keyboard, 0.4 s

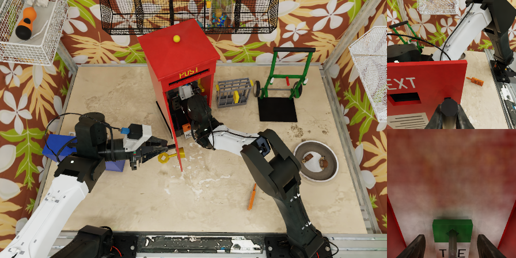R -70 678 531, -42 0 91, 91 0 42, 60. L -91 599 252, 96 21 17, 17 0 -99, 16. Camera 855, -1 89 45, 100 2 0

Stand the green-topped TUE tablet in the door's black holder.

R> a5 r1 w9 L> x15
